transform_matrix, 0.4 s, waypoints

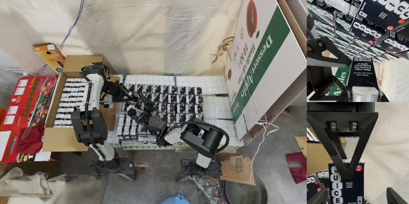R 290 112 263, 84 53 5, 38 -66 64, 79. L 311 153 270, 4 -69 -72, 91 32 -26, 33. Camera -124 21 1041, 47 1 -88, 2 -100 0
right matrix: -0.377 0.381 0.844 0.290 0.523 -0.665 0.533 0.112 0.765 0.642 0.051 0.263; gripper: 0.079
left matrix: -0.408 0.912 0.040 0.311 0.650 0.321 -0.689 0.153 -0.641 -0.255 -0.724 0.270; gripper: 0.033

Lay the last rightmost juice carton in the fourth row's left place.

right matrix: -0.365 0.401 0.840 0.300 0.526 -0.656 0.541 0.127 0.768 0.640 0.028 0.253
left gripper: 0.028
